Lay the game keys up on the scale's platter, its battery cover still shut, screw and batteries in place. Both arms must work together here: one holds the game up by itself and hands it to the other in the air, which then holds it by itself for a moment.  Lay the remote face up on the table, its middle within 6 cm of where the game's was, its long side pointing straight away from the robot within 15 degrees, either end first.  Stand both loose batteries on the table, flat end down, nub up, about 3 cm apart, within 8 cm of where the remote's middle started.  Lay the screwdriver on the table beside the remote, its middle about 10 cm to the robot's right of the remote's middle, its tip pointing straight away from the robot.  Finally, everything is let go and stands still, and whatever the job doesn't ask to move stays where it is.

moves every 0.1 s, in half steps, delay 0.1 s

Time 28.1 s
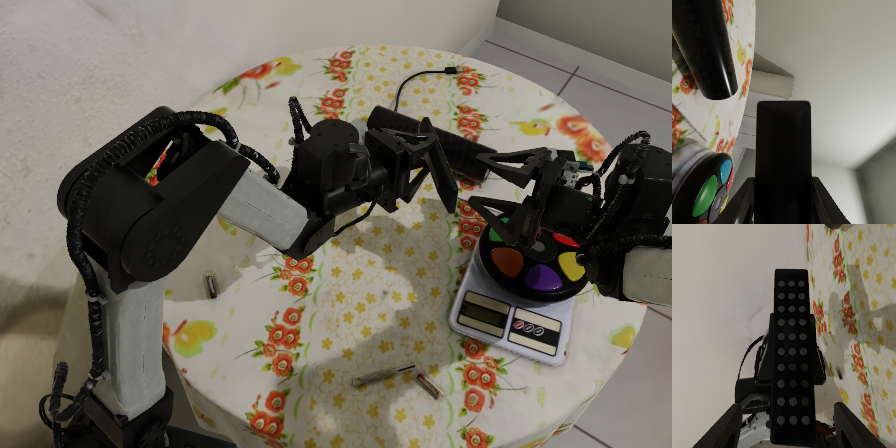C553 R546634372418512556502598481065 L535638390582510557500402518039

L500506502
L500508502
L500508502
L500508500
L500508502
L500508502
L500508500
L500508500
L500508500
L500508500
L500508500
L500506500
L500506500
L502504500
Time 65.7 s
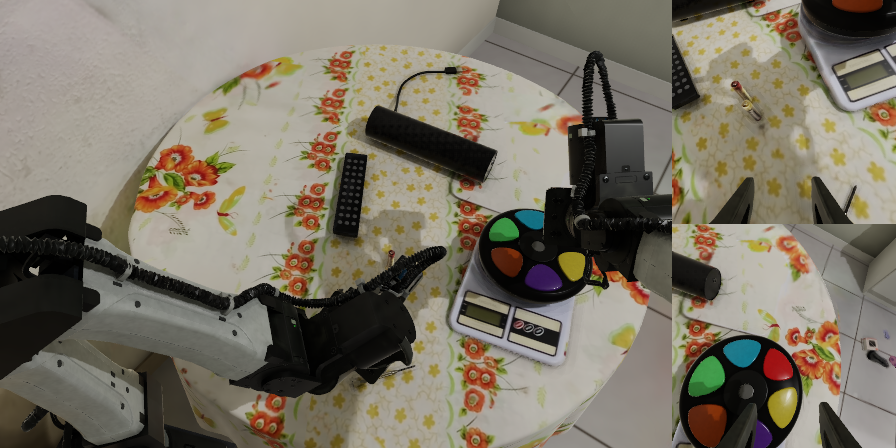C553 R581639362532571563595478477044 L516665336542569559571515431040

R500506502 L469530409434566566500
R500506502 L480534418439560561500
R500504502 L489540431444554555500
L486552444454540547500
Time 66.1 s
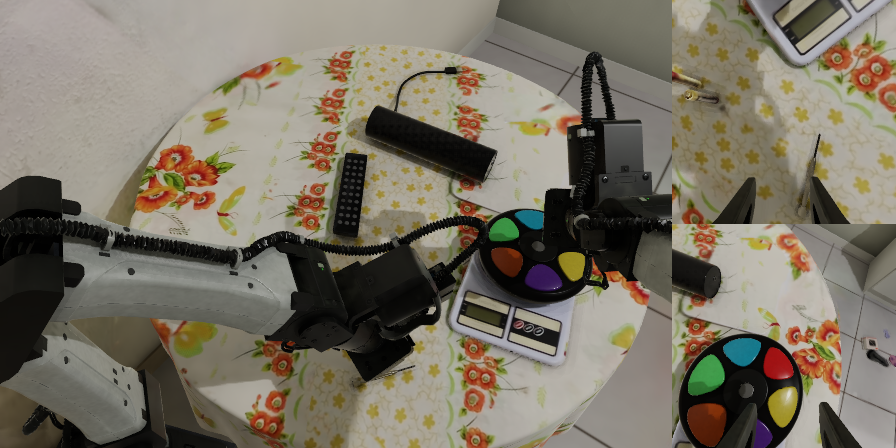C553 R581640362531571563595478478044 L518664329533590529546511412038

L478554454462530536500
L474542461473520525500
L479528472480512517500
L486514479486508510500
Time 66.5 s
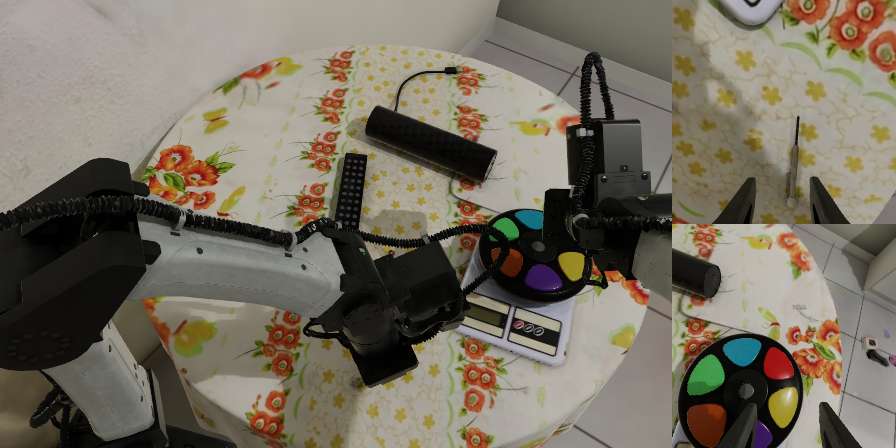C553 R581640362531571563595478478044 L517670324521597512533505406038

L492510484487504507500
L490510486489504507500
L490510486489502507500
L491510488491502506500
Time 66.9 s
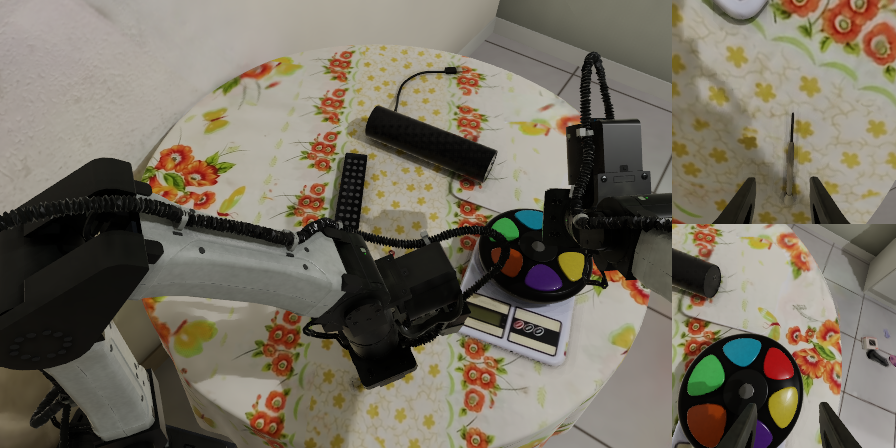C553 R581640362531571563595478478044 L517671324521597510531503405038

L494506491493502506500
L497504495
hold
hold
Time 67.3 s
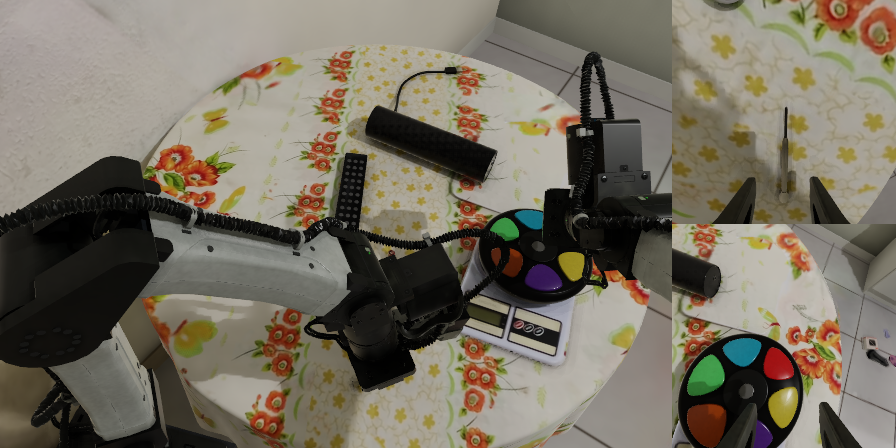C553 R581640362531571563595478478044 L516671322518598506530501405038

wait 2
L504514501501500498500
L509526502503502495500
L504538501
L500544498501502498500
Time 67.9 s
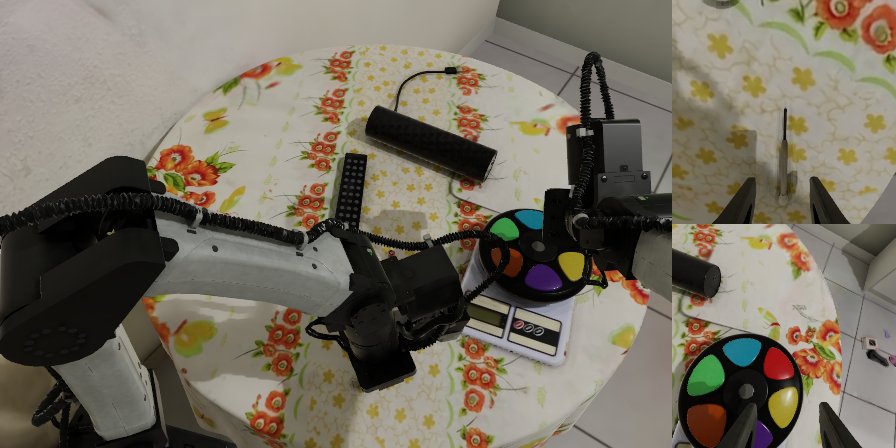C553 R581640362531571563595478478044 L516673322518598506530500405038

L493542496500502500500
L493536496
L495524497500502500490
L495518497500502500490
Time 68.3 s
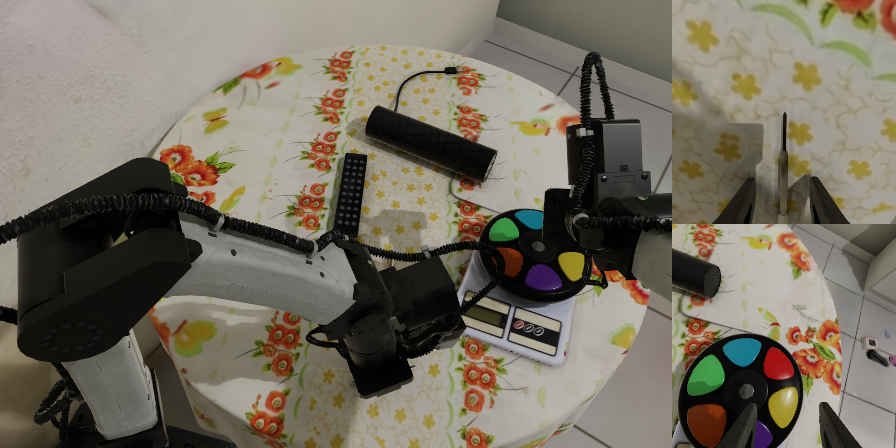C553 R581640362531571563595478478044 L515677322517598506529500404036

L498514499500500498489
L498512499501500498493
L498512499501500498487
L498512499501500498490
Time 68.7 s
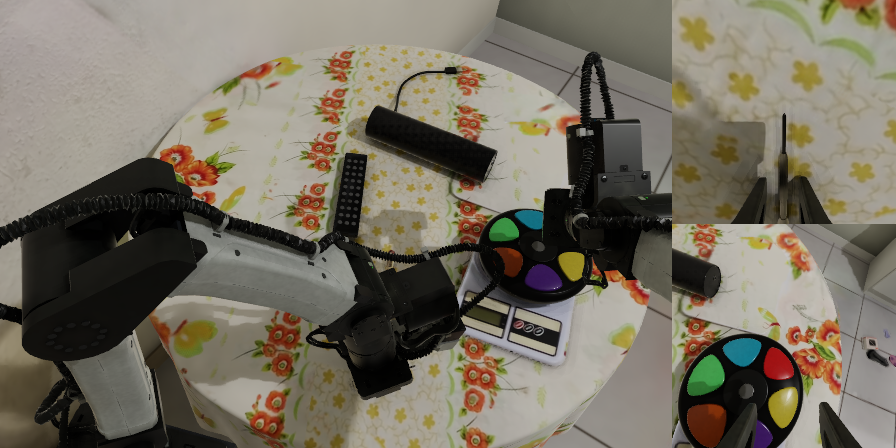C553 R581640362531571563595478478044 L515678322517598506529500404020

L496510499500500500490
L494510500500500500494
L491510498500500502490
L491510496500500502494
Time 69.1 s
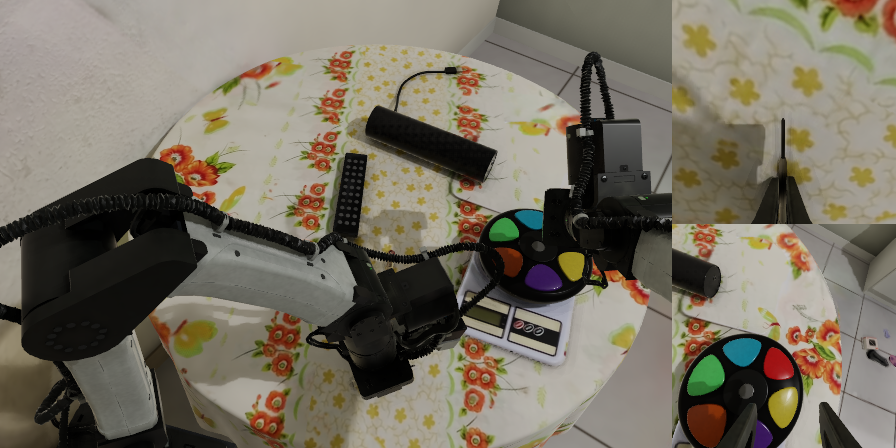C553 R581640362531571563595478478044 L516678322519598506529500404005

L490512494
L490512494
L490510494
L490510494
L490510494
L491510496
L490510494
L491510496
L477496489496500509497
L463482484496500516497
L468450498495492514497
L478418512497486511497
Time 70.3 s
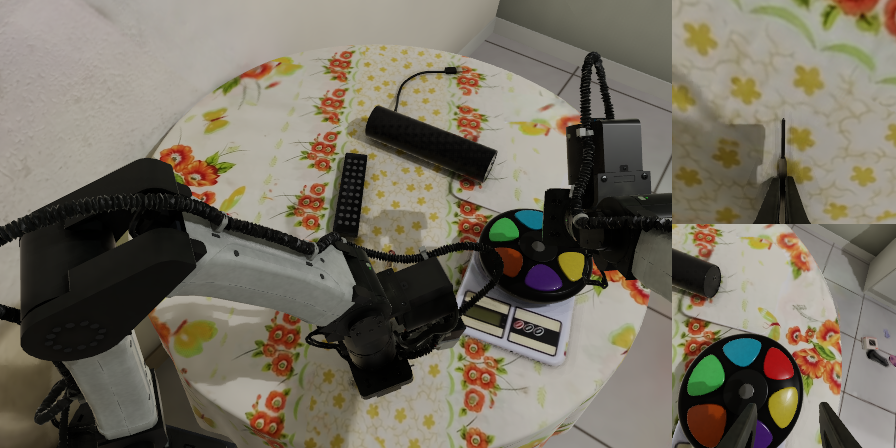C553 R581640362531571563595478478044 L515678322518598506529500404004

L505396563501468504497
L528386604505450495497
L530408637505436497497
L522442647501430504497
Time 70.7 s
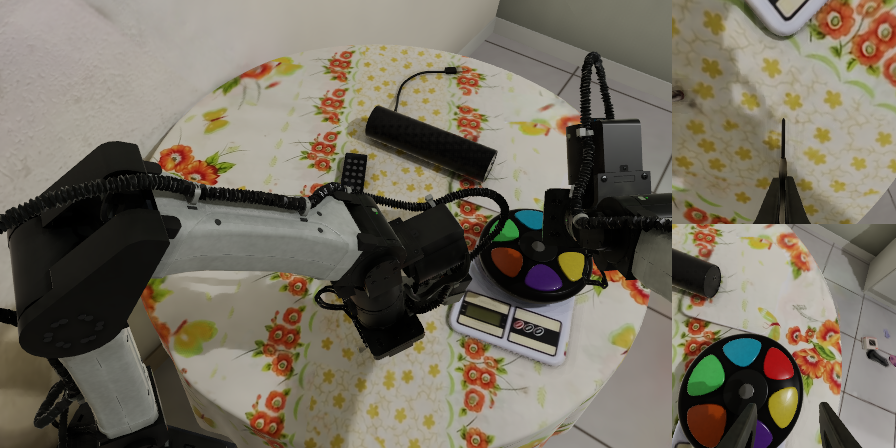C553 R581640362531571563595478478044 L519664333519598508543499410004

L511480644497428511497
L508494640495426514497
L508498640499426511497
L511500642500426508497
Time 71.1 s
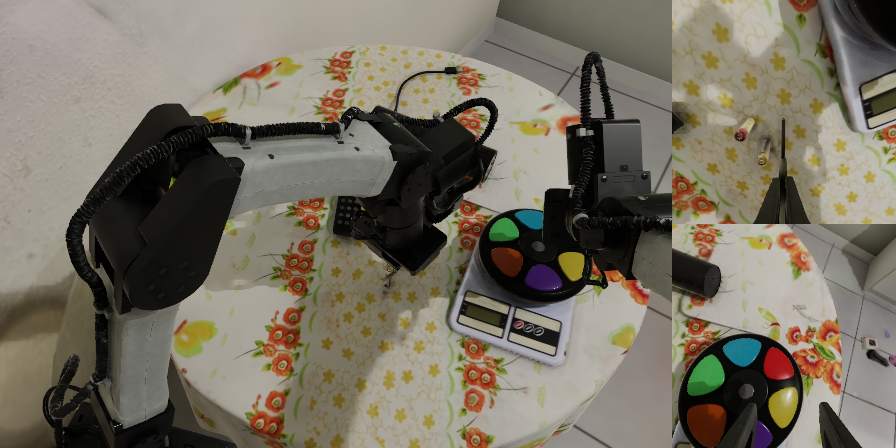C553 R581640362531571563595478478044 L525661358515598513572498430004

L515512643501430506497
L518524646503432505497
L519542627505444503497
L516556607505454503497
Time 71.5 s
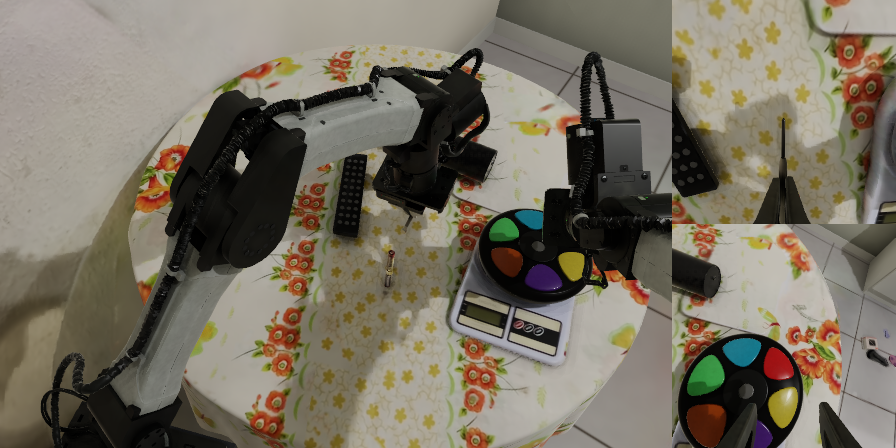C553 R581640362532571563595478478044 L531665384511598518590497457004

L499556556501468506497
L491550523500480508497
L486532501500488508497
L485524498500492508497
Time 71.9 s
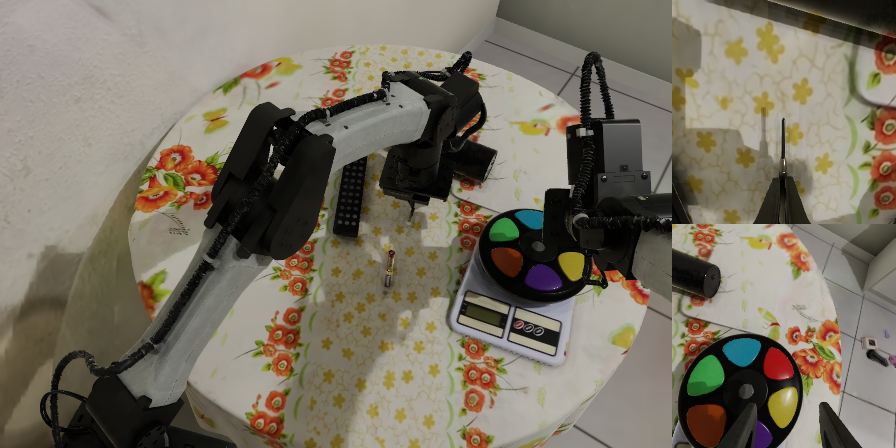C553 R581640362532571563595478478044 L533674393508598518595498470004

L487520499500492508497
L490514502501492506497
L493510504501494506497
L493510504501494506497
